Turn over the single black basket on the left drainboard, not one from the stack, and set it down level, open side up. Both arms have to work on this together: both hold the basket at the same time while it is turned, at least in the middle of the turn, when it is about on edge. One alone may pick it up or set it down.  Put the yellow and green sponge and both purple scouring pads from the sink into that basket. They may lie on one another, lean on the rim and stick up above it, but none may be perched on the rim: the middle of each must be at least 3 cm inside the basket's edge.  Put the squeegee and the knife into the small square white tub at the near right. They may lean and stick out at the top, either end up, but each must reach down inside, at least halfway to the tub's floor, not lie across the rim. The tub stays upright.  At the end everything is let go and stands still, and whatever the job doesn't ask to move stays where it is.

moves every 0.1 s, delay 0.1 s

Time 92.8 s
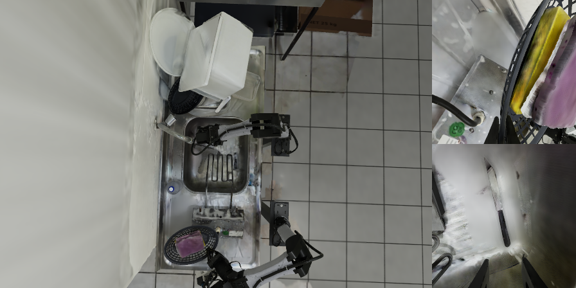C586 R509844287508597522523477595031 L495791150443572541455432557006

R504518507501499495500 L482503467499490501496
R502512506501499497500 L480503463499490501496
R501513506 L476505456498489501496
R502511506 L483506465499491500496
R503507505500500497500 L488514470500495499496
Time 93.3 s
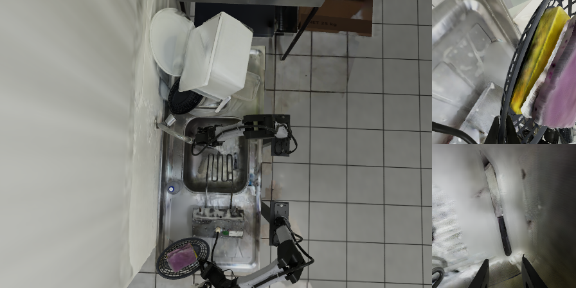C586 R510851288511597524522474594031 L487794138438571533450432553006

R503504505 L491522471500498498496
R502503505 L490530467
R501502505 L493522475499500499496
R501502505 L498523482500504499496
R501501504 L501525486500507499496
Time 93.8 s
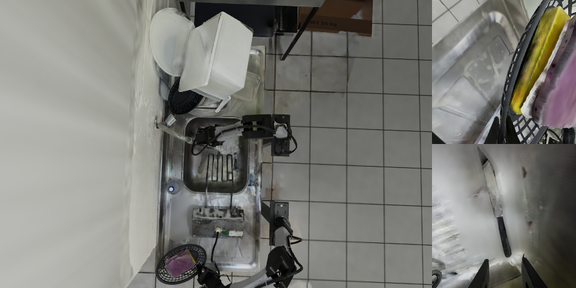C586 R510852288512596524522474594031 L485805129441574533445434550006

L504533486502509497496
R498499500 L506539488503510496496
R498499500 L505537488502510497496
R498499500 L504530490501510499496
R498499500 L502519491501508501496
